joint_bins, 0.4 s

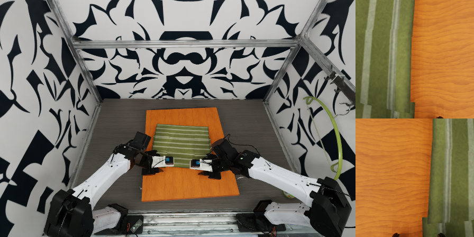R joints 43 73 46 -31 -18 -44, 196 -51 117, 16 57 -80, 98 -2 18, 33. L joints -25 71 48 -46 26 67, 212 129 117, 11 -54 -84, -99 5 -17, 33. Camera -125 68 897, 62 -2 -78, -2 -100 1

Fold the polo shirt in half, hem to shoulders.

129 128 128 128 128 128 93 128 127 128 128 127 127 94
